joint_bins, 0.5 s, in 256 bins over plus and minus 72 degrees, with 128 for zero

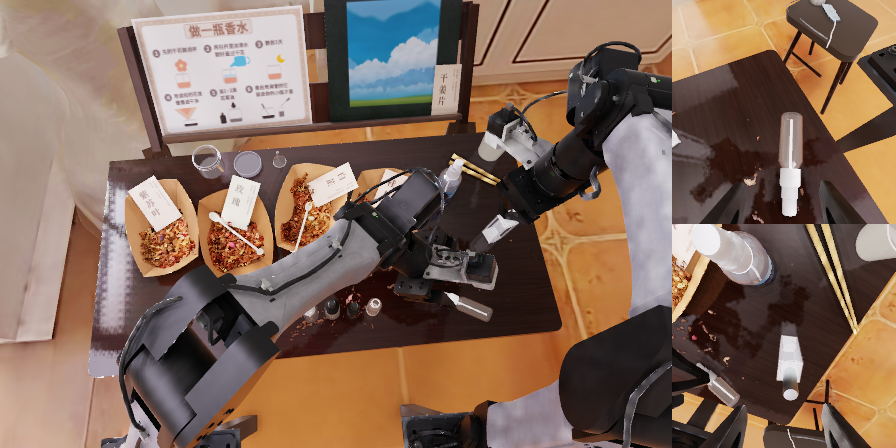R joints -16 102 92 -77 -2 -43, 329 -316 145, 6 3 -100, 45 -89 0, 56. L joints -50 124 88 -26 45 53, 226 -220 61, -33 -70 -64, -91 42 1, 54. Camera 99 -27 701, 36 -2 -93, -7 -100 0

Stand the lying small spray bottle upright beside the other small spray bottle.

128 128 128 128 128 128 154 128 128 128 128 128 129 146
